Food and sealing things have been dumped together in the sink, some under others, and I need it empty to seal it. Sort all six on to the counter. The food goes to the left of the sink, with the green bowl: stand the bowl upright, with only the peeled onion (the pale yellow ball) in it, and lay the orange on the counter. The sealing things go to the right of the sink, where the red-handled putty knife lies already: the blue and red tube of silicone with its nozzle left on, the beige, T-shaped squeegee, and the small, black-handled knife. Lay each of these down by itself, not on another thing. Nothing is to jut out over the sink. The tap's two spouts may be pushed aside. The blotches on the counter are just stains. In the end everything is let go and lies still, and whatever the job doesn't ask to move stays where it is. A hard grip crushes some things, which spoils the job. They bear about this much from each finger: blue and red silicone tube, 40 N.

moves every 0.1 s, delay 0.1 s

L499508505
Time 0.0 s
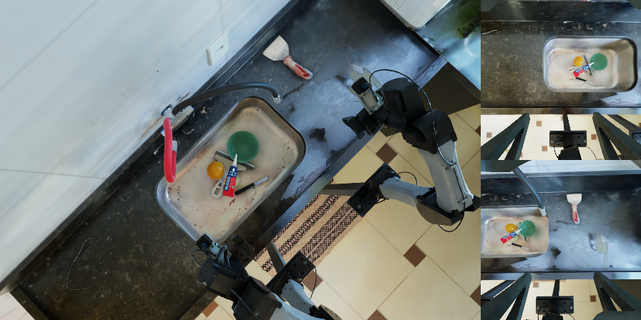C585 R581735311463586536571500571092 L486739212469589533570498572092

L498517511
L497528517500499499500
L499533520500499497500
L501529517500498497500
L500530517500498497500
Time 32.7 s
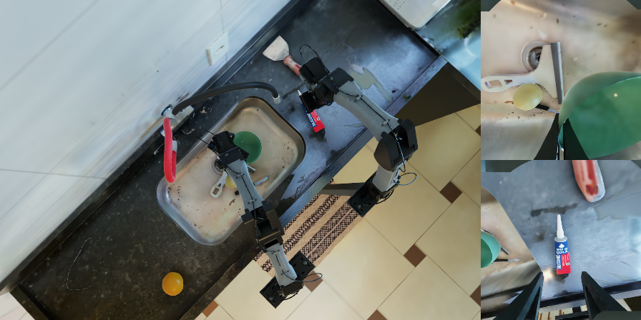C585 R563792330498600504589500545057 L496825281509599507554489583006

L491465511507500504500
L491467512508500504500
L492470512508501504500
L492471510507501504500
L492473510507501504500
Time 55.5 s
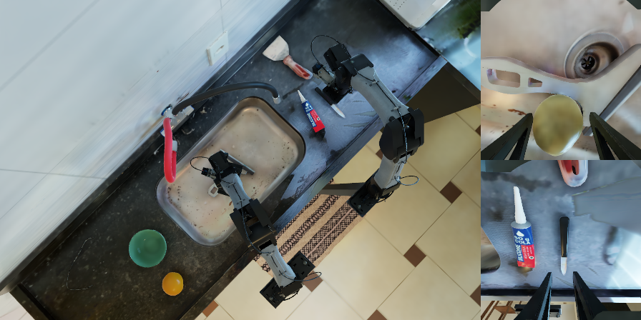C585 R582797338502600494572502569032 L490847263502600499528500596083

R496477507506500503500 L504503494499501499460
R496477507507500503500 L503503496499501499460
R497481505506500503500 L501495499500500500460
R498487503504500502500 L501489498500500500460
R499495501 L501476499500500500460
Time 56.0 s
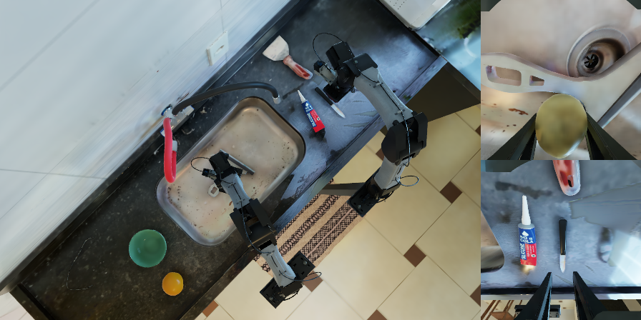C585 R581791339499600500572500569032 L490847262503600498528501596062

L500462500501500500460
L498449503
L493440513506500503490
L490441517508500504490
L490455518508500504490
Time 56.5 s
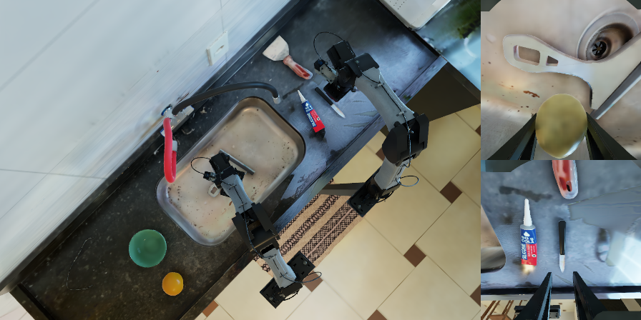C585 R581791339499600501572500569032 L493838258507599492528506596062

L489459518508500504490
L490460516507500504490
L490458517508500504490
L489457519509500505490
L489459519509500505490
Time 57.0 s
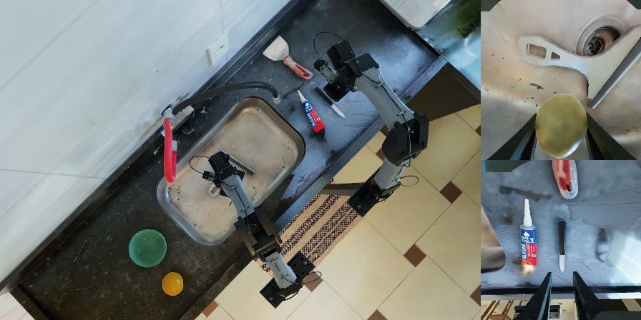C585 R581791339499600501572500569032 L493832258507599492528506596062

L490462517508500504490
L490464516508500504490
L490464516508501504490
L490462517508500504490
L490464517508500505490
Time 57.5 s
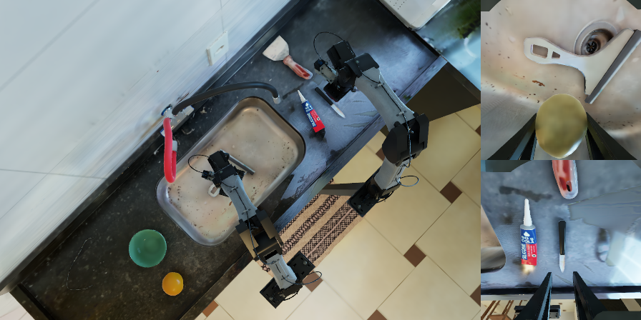C585 R581791339499600501572500569032 L493829258507599491528507596062

L490467517509500505490
L490469516508500504490
L491471515508500504490
L491472515508500504490
L491473515508500504490
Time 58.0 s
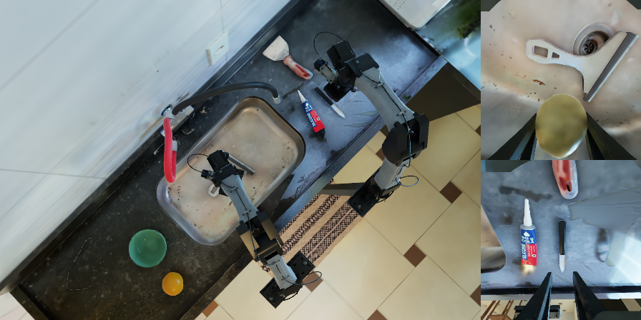C585 R581791339499600501572500569032 L492826259506600492528506596062

L492475513507500504490
L494483509505500502490
L498494503
L500501499
L501503497
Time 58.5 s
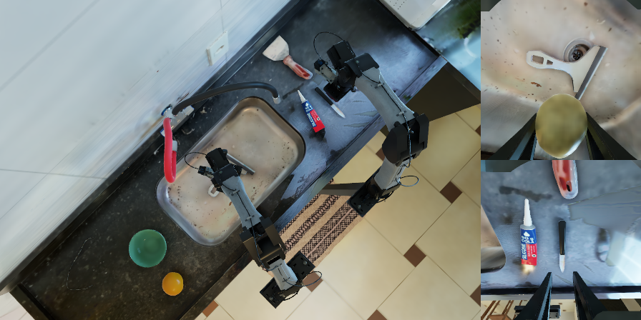C585 R581791339499600501572500569032 L490819263502600499528500596062

L501503498
L501503499
L501503499
L501503499
L501503499
L501503499
L501503499
L501503498
R495501492499498500520 L497498490
R489501483499495501520 L493492482
R482501474499491502510 L487487472499500501490
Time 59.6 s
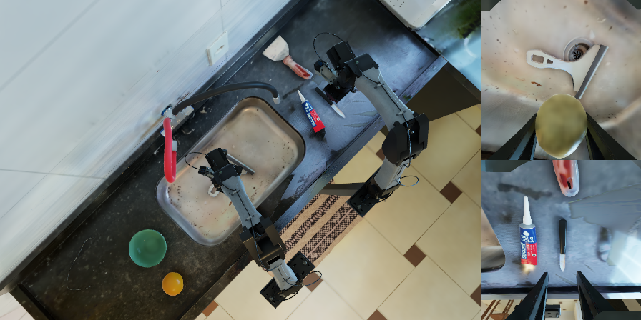C585 R581793337501600498572501570051 L490820262504600498529500596062

R475496469500487503500 L481479465501500503490
R473493474502487505500 L480476468502501504490
R472494476502486507500 L478476468502501505490
R472496476501485507500 L477479467501502506490
R470498473500484507500 L475480464500502506490
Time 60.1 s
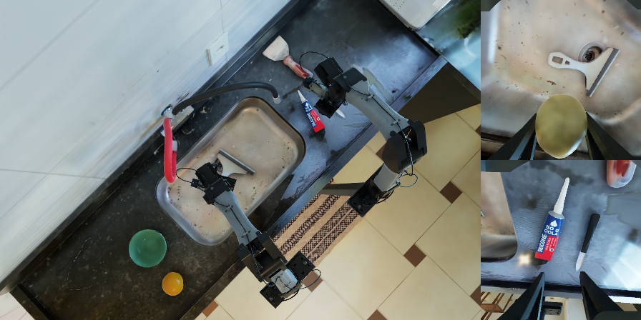C585 R573794325501600496560503580052 L483813249503600500528499596062

R476496481500488507500 L480485474500502506490
R476496482500488507500 L479484475500502506490
R474497481500487508500 L478483472500502506490
R470498476500484508500 L473480467500502507490
R476497481500487507500 L478483473500501506490
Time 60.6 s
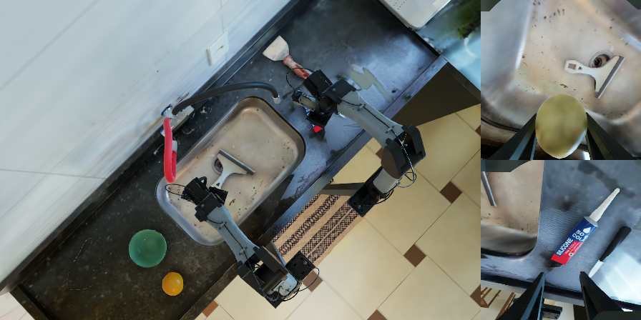C585 R565796316498600494545506589052 L474807239498600502528498596062

R476497483500487507500 L478483474499502506490
R475497483500486508500 L478483472499502506490
R471498479500484508500 L472480468499502506490
R476497483499487507500 L477482475500502506490
R476498484499487508500 L475480478500502507490
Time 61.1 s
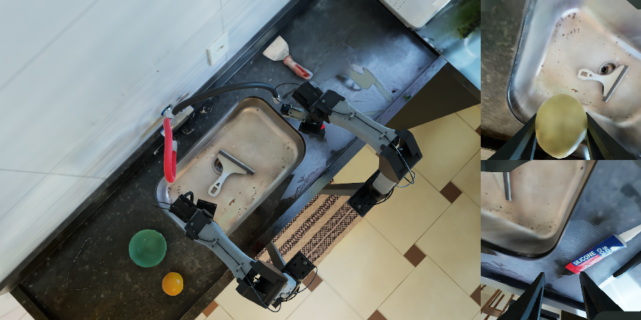C585 R557797309495600493530508595052 L465802228494600503528499596062

R475500484499486508500 L470477480501502507490
R471502479499484508500 L463472477501502508490
R477502482498487506500 L469476483501502508490
R478503483498487506500 L470478484501502507490
R476506483498486506500 L469479482500502506490
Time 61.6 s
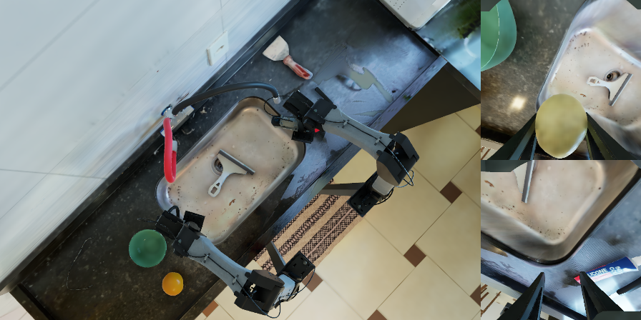C585 R550798304490599493515509598052 L456796220489599504530499595062

R472509480498484506500 L461476480501502507490
R478509482497487505500 L469485484500501505490
R478511483497486504500 L470492485
R476512483497485505500 L469496485
R472513480497483505500 L461493483
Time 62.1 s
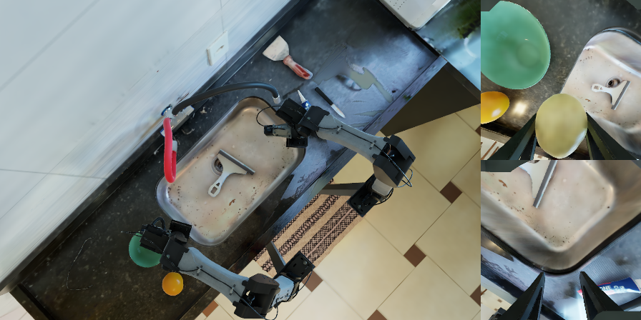C585 R542800298486599491498509600052 L443788214484599505530500595062

R477510484497487505500 L469495486
R475508486498487506500 L468496487
R471507486499486507500 L466498488
R468510482498483506500 L458498486
R472507486498486506500 L468502488
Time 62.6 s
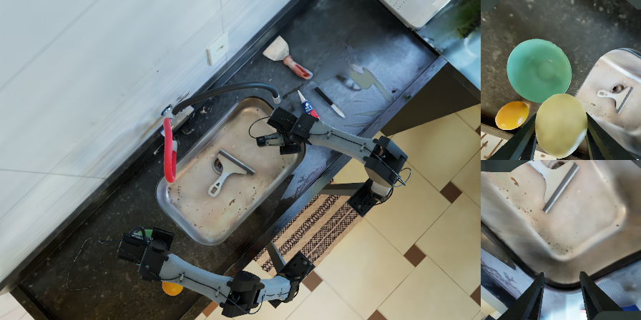C585 R536804292485598488482509598052 L430783208484599504530501595062

R466506486499484508500 L469508487
R459507484500482510500 L467512486
R462506485499483509500 L471514488
R462509482499482508500 L482514491
R458510483499480510500 L494509497
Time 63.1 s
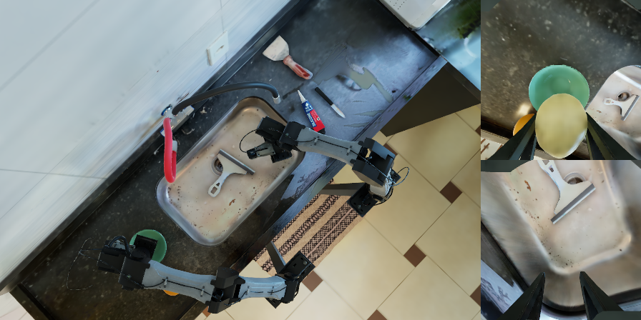C585 R526808287481597486464507593052 L419786202484599504530501595062

R462508485499483509500 L496504501
R462510482499482508500 L497503501
R458511482500481510500 L497504501
R460510484500483510500 L497504501
R462513482499482509500 L497505501
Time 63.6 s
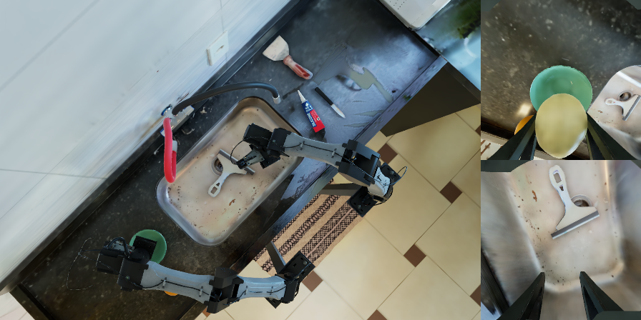C585 R514813282477596483445501583052 L418785202483598504531501595062

R458514483500481509500 L498505500
R459514484500482509500 L500504500
R459517482500482509500
R460517484500483509500
R461516485500484509500
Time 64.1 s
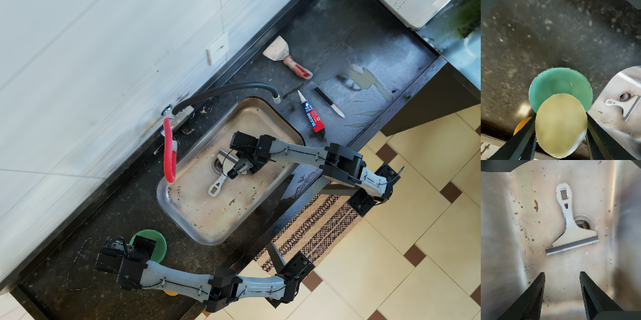C585 R501820277473594481430495571052 L418786203484599505531501595062

R469513486499486507500
R473512488499488507500
R476511489499490506500
R479511490498491506500
R481510489498492505500
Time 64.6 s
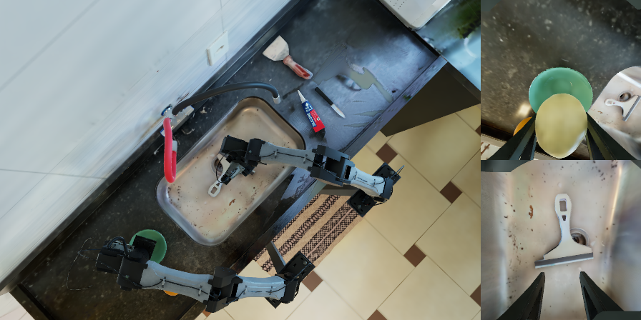C585 R494825275471593479423491563052 L418786203484599505531501595062

R482509490498493505500
R482508490498494505500
R483507490498494505500
R484508490498494505500
R485507491498494504500
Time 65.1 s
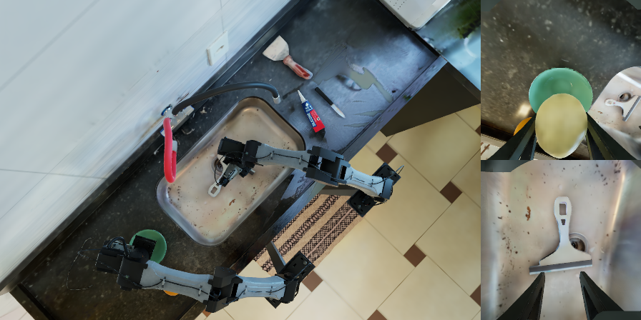C585 R491828274470593478420489559052 L418786203484599505531501595062

R487505492498495504500
R489503492498496503500
R490502492497496503500
R490502492497496503500
R491503492497496503500
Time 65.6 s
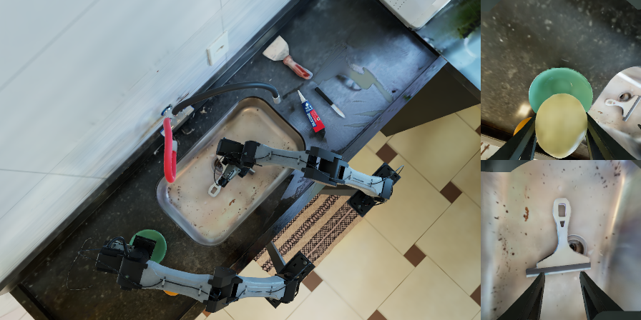C585 R489829274469592477419487558052 L418787203484599505531501595062

R494503493498497502500
R496501495
R496499498
R497498500
R498499501
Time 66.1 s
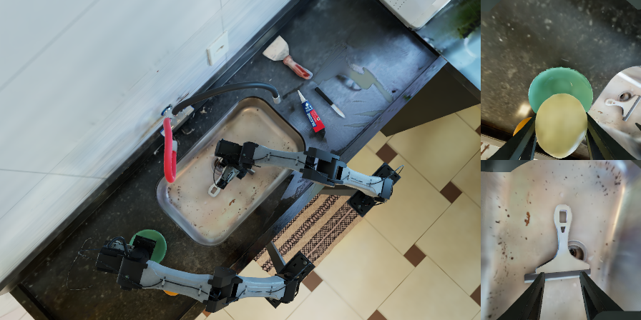C585 R488829271468591475418487556052 L418787202484599505531501595062

hold
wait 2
R495514497 L500510499
R490528492 L500521499
R493530491 L503517498
R495534488500501497500 L503507498
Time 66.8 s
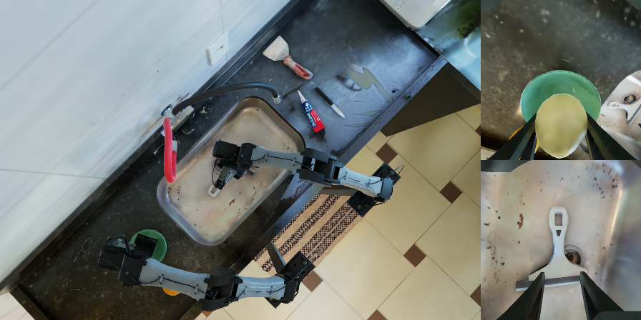C585 R485836270468591474417486554052 L419798202488599504531500595062

R489532490 L498503499501500506490
R485534491 L500507499501500505490
R492526494500503498500 L501498499501500504490
R496522496500503498500 L500495499501500503490
R494516499501503499500 L497495500501500505490
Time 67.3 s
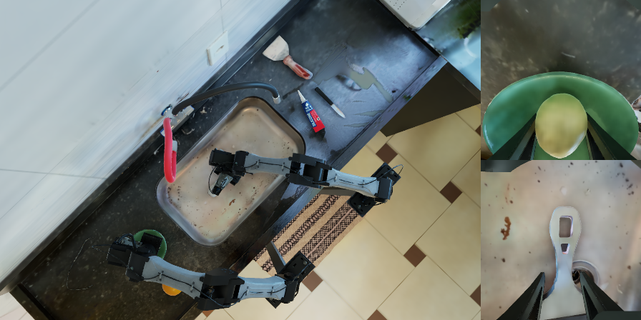C585 R481849265469591473417487554052 L419807202487599504531500595062

R494511500501503499500 L498495500501500504490
R497508500501503499500 L501496500
R501506500501503498500 L501496499
R503506500501503498500 L502496499
R503507500501502498500 L502496500
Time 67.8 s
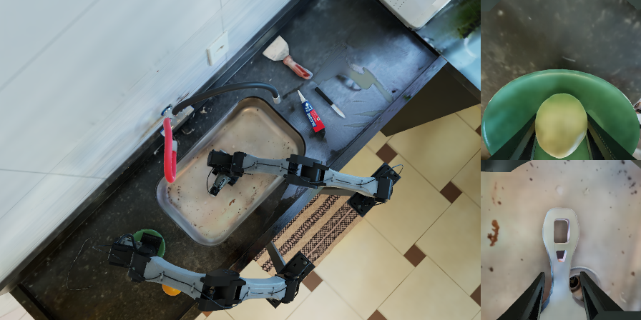C585 R479851265467591473417486554052 L418807202484599505531501595062

R503507500501502498500 L501496499
R504507501501502497500 L502497500
R504507500501502497500 L501497500
R504507500502502497460 L502496499500500500514
R505507501501501498460 L502496499500500500509
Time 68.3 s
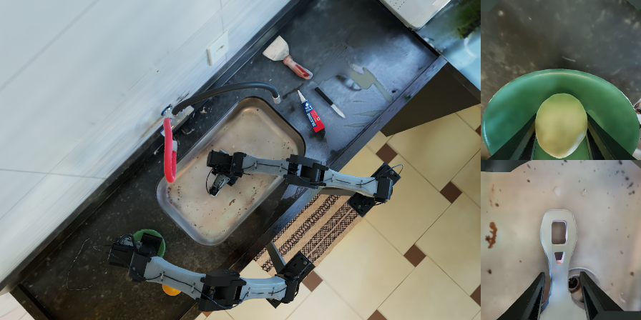C585 R478851265467591474418486556031 L418807202483598505531501595062

R504499502501500498469 L502491499500500500507
R506493503501500499475 L502486500
R507480505501500499475 L504474499
R509467506501500499475 L504462499
R508450508 L501447500501501504500
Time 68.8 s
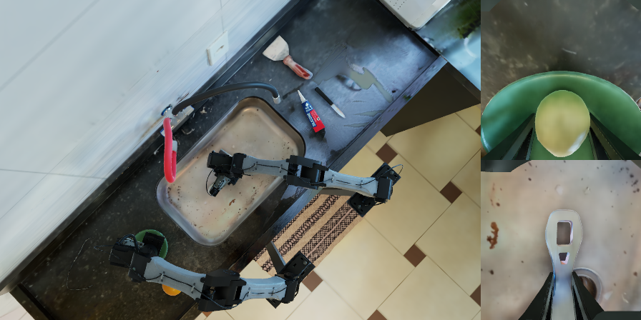C585 R481851264470592474418488556027 L422807201490599503531500595071

R503433510 L497436500502501507500
R495422511501500506490 L496432500502501509500
R488430510501500509490 L495448501502501508500
R490434511501500509490 L497453501502501507500
R496448510501500506490 L499463500501501505500
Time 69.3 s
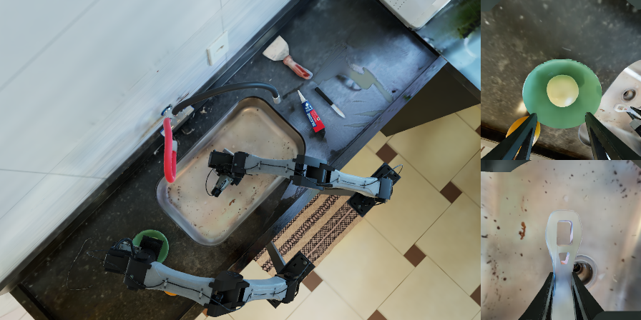C585 R483837264472593475418490556027 L423790200487599504531500595071

R499453510500500504490 L499465500501501505500
R497458510501500505490 L497472501501501505500
R494460511501500507490 L497477501501501505500
R491461511501499508490 L497482501501501504500
R492461511501499508490 L498483501501501504500
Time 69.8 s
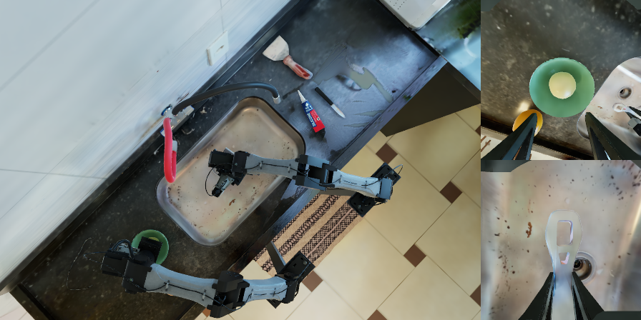C585 R485835264475593474417493556027 L423786200486599504531500595071

R492463511501500507490 L498483501501501504500
R492463511501500507490 L498484501501501504500
R492466509501500507490 L498485501501500504500
R494474505500499505490 L499487501501500503500
R498486500 L499491500
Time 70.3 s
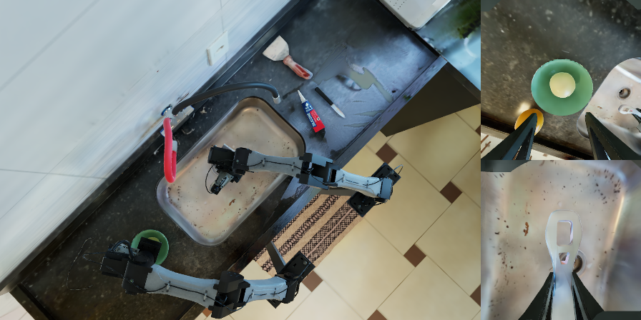C585 R482826267469592476418487556027 L423783201484599505531501595071

R500497498 L500497500
R501501497
R500501497 L500502500
R500501498 L500502500
L500502500
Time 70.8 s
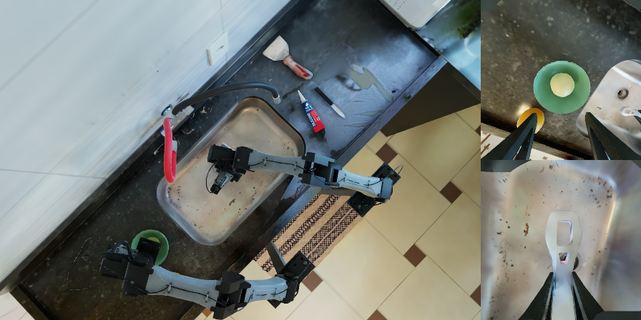C585 R483825267469592475418487555027 L423781201483598505531500595071

hold
L500502500
L500502500
L500502500
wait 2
R504493502500502500490
R509484505501504499490
R524475513501509498490
R534464522502513498490
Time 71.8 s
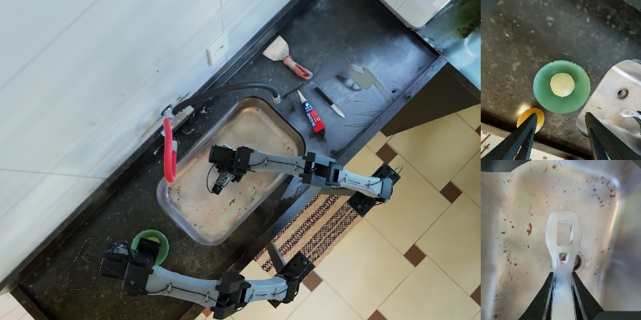C585 R487824267472592474418490556027 L423781201483598505531500595071

R535464529503515499490
R533469531504516499490
R534479529504515497490
R525490520503512497490
R525492521504512497490
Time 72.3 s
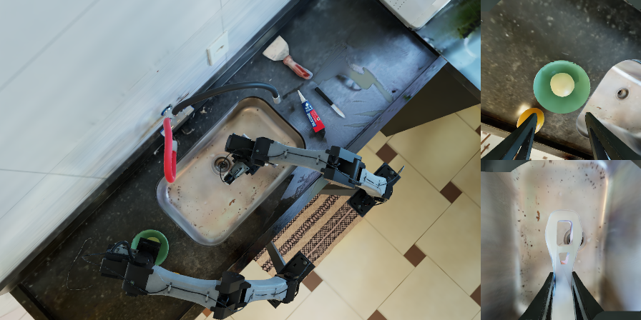C585 R500812276470593480428491569027 L423781201483598505531500595071

R530491523504513497490
R535487528504515497490
R524487525504513499490
R524488525504514499490
R528491525504514498490
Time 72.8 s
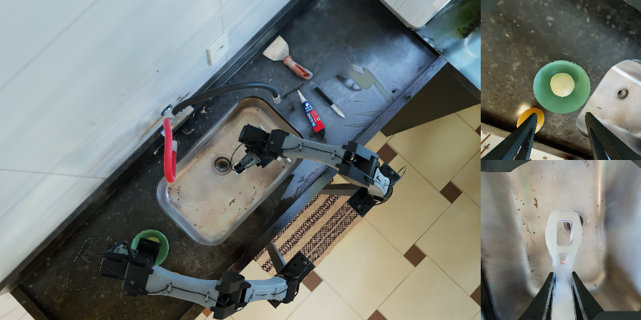C585 R511808284470594485438492578027 L423781201483598505531500595071

R535492529504516497490
R526492525504514498490
R526492525504514498490
R529494525504515498490
R535493530504517497490
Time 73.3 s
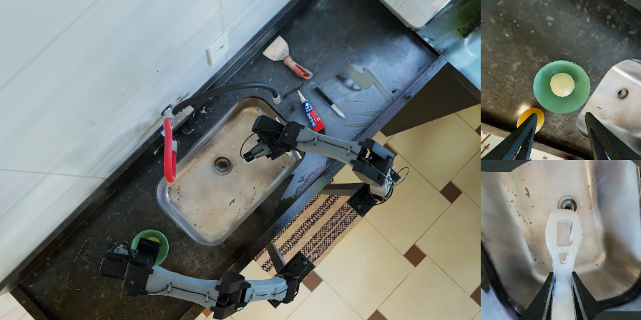C585 R522804292471595491451493587027 L423781201483598505531500595071

R527494525504514498490
R527495525504514498490
R531497526504515498490
R536496531504518498490
R527496526504514498490
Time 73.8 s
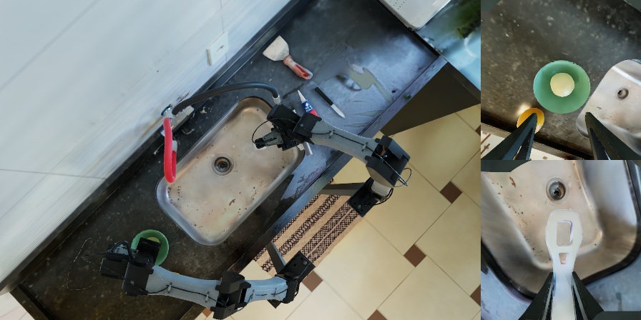C585 R534801302471596499468491594027 L423781201483598505531500595071

R526496526504514499490
R529498527503515499490
R535497532503517499490
R527498525504514499490
R526498525504513499490
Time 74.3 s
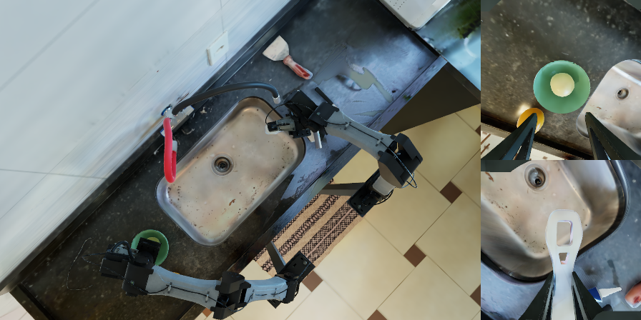C585 R544799313470595506485489598027 L423781201483598505531500595071

R528499526503514499490
R534499533503517499490
R527499525503514499490
R526500525503513499490
R527500527503514500490
